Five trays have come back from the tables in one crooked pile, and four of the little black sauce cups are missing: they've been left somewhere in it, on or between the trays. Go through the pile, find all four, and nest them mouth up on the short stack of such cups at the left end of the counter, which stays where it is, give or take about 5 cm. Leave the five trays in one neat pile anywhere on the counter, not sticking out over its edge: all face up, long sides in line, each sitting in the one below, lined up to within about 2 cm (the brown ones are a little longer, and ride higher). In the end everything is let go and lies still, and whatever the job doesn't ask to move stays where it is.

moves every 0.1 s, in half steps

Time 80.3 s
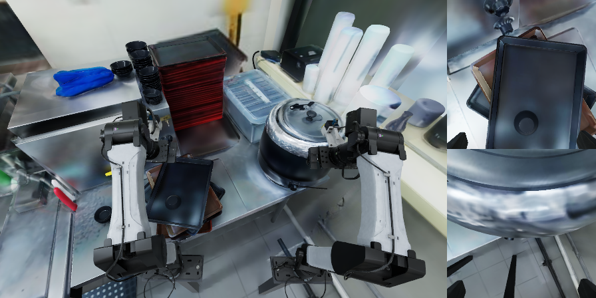C550 R583634347502589546600498499095 L445634352501589546600499501095

R478506497 L500504500497494490500
R454514497500496498500 L500508500497488478500
R430520494500492498500 L498512502494482470500
R422514495504490498500 L498516502492480466500
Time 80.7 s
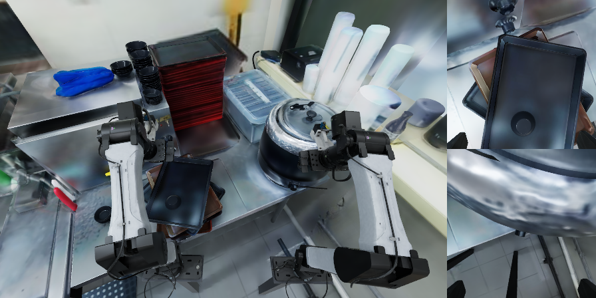C550 R574637345499591542600498506095 L443635353504589546599492508095

R428510497506494500500 L502516502492482466500
R428510499506492500500 L502514500490482469500
R426512501506492500500 L502512498490482469500
R422512501506490500500 L502512498490482467500
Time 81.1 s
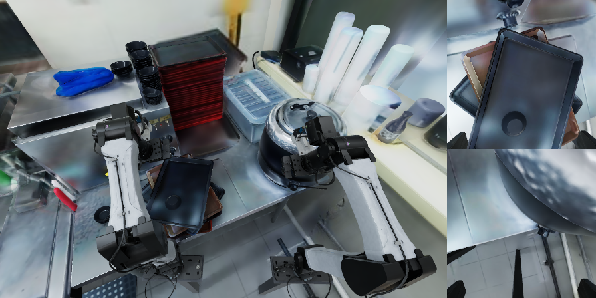C550 R562640344496591542599497515095 L441637353509590543597482517095

R444506504506496500500 L504506496494486472500
R446506503506496502500 L504504498494486474500
R440508504506494502500 L504504498494486472500
R422516503504486502500 L500508498492482470500
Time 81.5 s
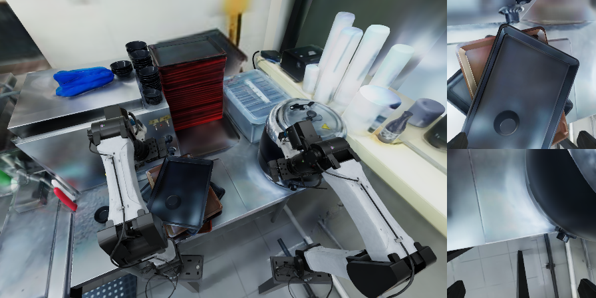C550 R550643342492591541597497525095 L439640354516590541592471527095

R436512506504490502500 L502506498494486474500
R436516508502492500500 L504504498494486474500
R432518508502490500500 L504506498494486472500
R418522503502486500500 L500510500492482468500
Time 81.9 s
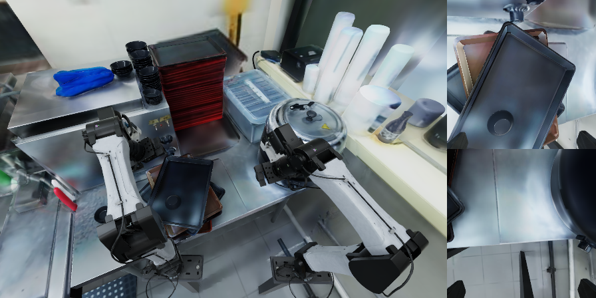C550 R538646341488591539594498535095 L437641354521589541586464535095

R436516506502490500500 L502510500492486472500
R436516506502490500500 L504508498492486472500
R430516506504490500500 L504508498492484470500
R416520503502484502500 L500510498492482468500
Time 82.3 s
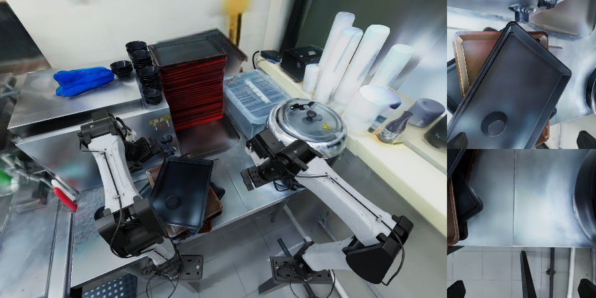C550 R527650340485592536590497543095 L434643355525587541579457543095

R432514506504488502500 L502508498492484472500
R432512506504490502500 L504508498492484470500
R426512505504488502500 L504508498492484468500
R410516502502484502500 L502512498492482464500
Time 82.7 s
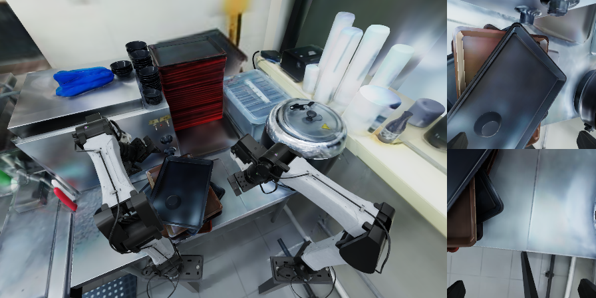C550 R516655339484593533585497552095 L431645356530586542571450551095

R428508507504488504500 L504510498492486470500
R428504509504488506495 L506510498494486470500
R424502505504486506495 L506510498492484468500
R406508502502482504500 L502514498492480464500
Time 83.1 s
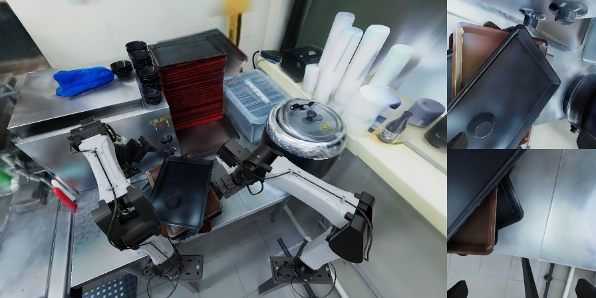C550 R506658338482593531581496559090 L429646356535583543561445557095

R424508501502486504500 L504514498492484468500
R426510499502484504500 L506514498492484468500
R424508497500482504500 L504512500492484466500
R406510496500478504500 L500512500492480464500
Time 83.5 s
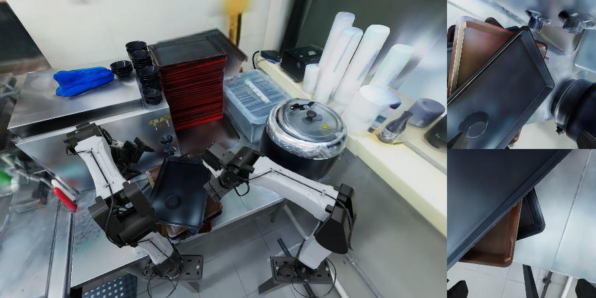C550 R495661337480594528576496565090 L427649357539580544550441563095

R424508497500482504500 L502512500492484468500
R425510493498482502500 L504510498492484468495
R423508491498480502500 L504510500494482466495
R407510490498476502500 L500512500494480462500
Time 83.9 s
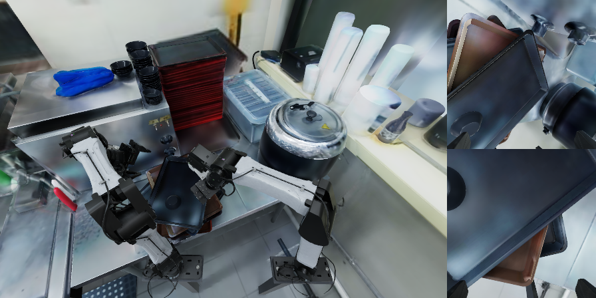C550 R485664337478594526571497571090 L425650357543578546540438568090

R405520484496474498500 L498516502491478460500
R407522482496474496500 L496514504493478460500
R411520482496474496500 L498514504493478460500
R413520484496474496500 L496512504493478460500
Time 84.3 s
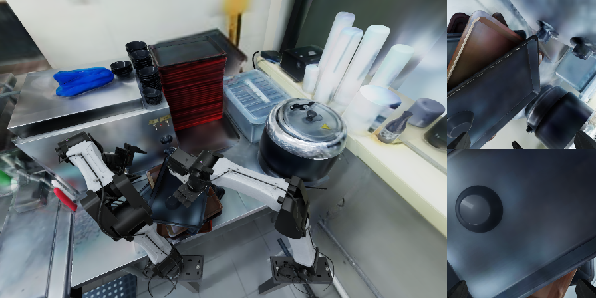C550 R470668336476595521561498579090 L422654357548573548524436573090

R415522485496476496500 L496510506493476460500
R417522487496478498500 L494510506495478460500
R431532488496482498500 L494512506495474456500
R445538489498486498500 L492512506495474456500
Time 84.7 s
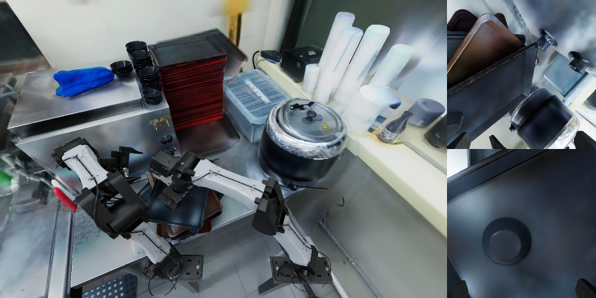C550 R455672335473595518552499585090 L419657358552567553504436577090

R463536492498490498500 L494510506495476458500
R476522494498494498500 L493510508495476458500
R484508495 L493510508495474456500
R488500495 L494510506495478460500
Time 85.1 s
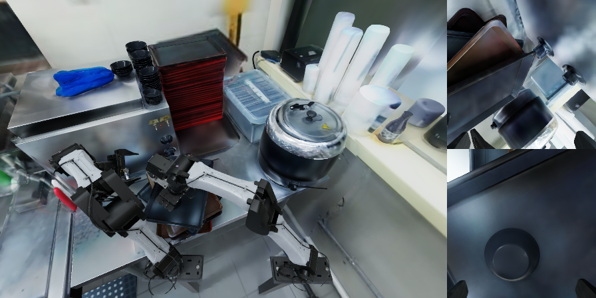C550 R452675335474595517551499586090 L416660358555561557486439578090

R492500493 L496508504496480462500
R494502492 L498506504496482466500
R494502492 L498506504496482466500
R494504492 L500504502496484468500
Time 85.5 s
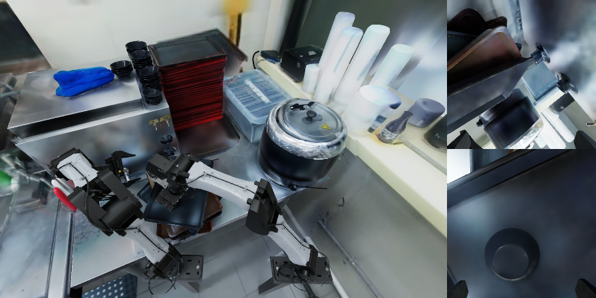C550 R452675335473595517551499586090 L414662359556557561474442577090

R494504492 L500506500496486470500
R494504492 L502508498496488472500
R494502492 L504508498496490472500
R494502492 L506504498496492476500
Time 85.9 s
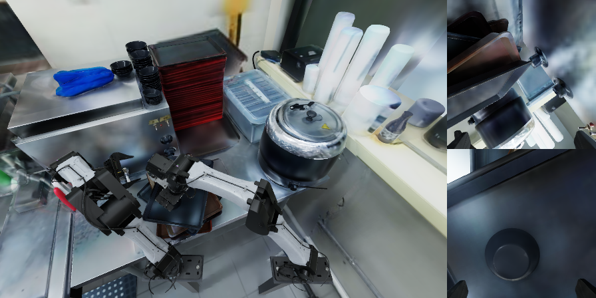C550 R452675335473595517551499586090 L412663359556554563467445577090

R494502492 L508500499499494480500
R494504494 L510496499499496482500
R494504494 L512496499499496482500
R496504494 L512496497499496484500
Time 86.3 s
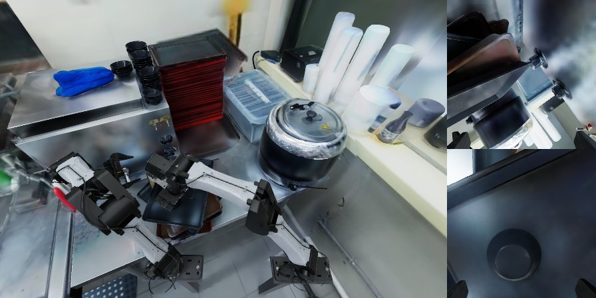C550 R452675335473595517550499587090 L412664359556554563466446577090

R496504496 L512496497499496484500
R496504498 L512496497499496484500
R496504498 L510494497499498484500
R498506496 L512492497499498484500
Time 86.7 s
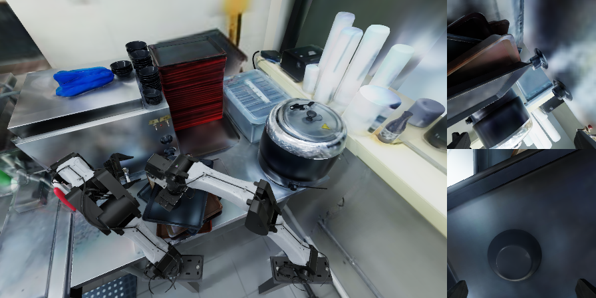C550 R452675335473595517550499587090 L412664359556554563466446577090

R498504496 L512492497499498484500
R498506496 L512492497499498484500
R498506496 L512492497499498484500
R498506496 L512492497499496484500
R498506496 L512492497499496484500
R498504496 L510494497499498486500
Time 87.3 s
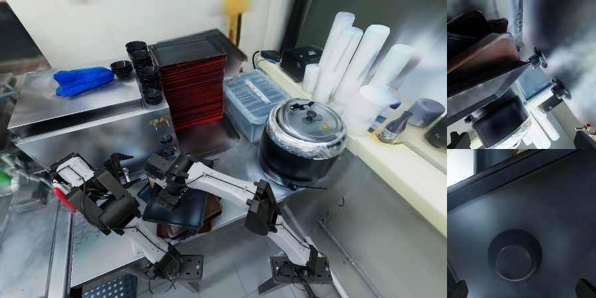C550 R452675335473595517550499587090 L412664359557553563465446576090

R498504498 L510494497497498486500
R500504498 L510496497497498486500
L510496497497498486500
L510494497497498488500
L510494497497498488500
L510494497499498488500
L510494497499498488500
L510494497499498488500
L510494497497498488500
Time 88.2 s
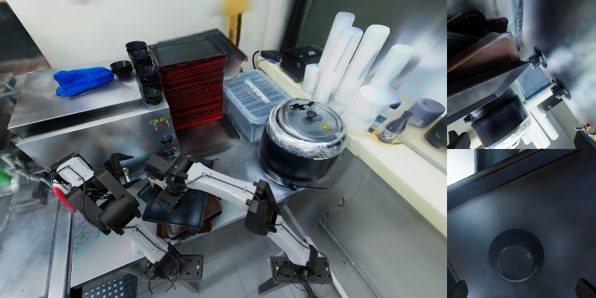C550 R451675334473595516550499587090 L413664359557552563465446576090

L510494495497498488500
L508496495497498488500
L508496497497498490500
L506498498497498490500
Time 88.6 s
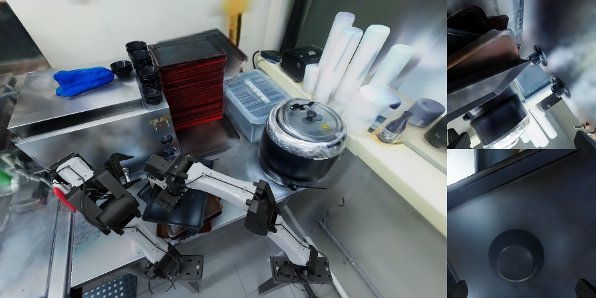C550 R451675334473595516550499587090 L413664359558552563464447576090

L506498498497498492500
R492520501 L506498498497498492500
R488536499 L506498498497498492500
R484546499 L506498498499498492500
R486544499 L506498498499498492500
R484536503500502500495 L506498498497498492500
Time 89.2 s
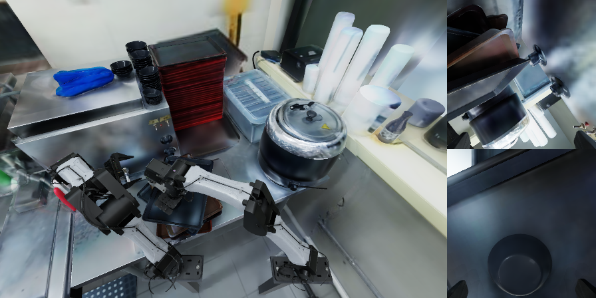C550 R450681334475595515549499587089 L413663359558551564463447576090

R486528503500502502495 L506498498497500492500
R488526505 L506498498498500494500
R490526503 L506498498498500494500
R492522503 L504498498
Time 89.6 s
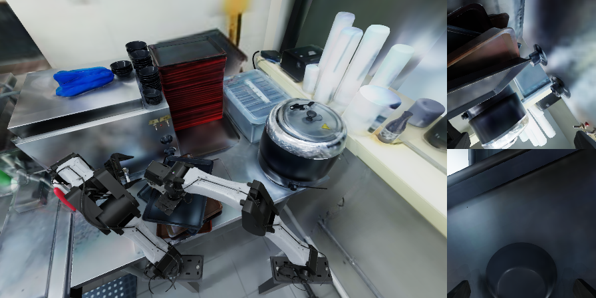C550 R449683334474595515549499587086 L413663359558551564462448576090

R494524500 L504498498
R494524500 L504498498
R496522500 L504498498
R494514502502504502495 L504498498
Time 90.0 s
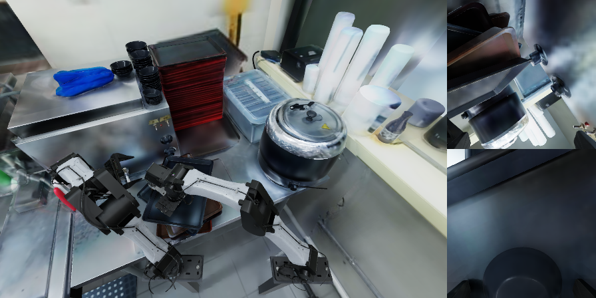C550 R449686334474595515549499587085 L413663359558551563462448577090

R496514502502504502495
R498514500500504500494
R500514500498504500494
R502512500498504500495
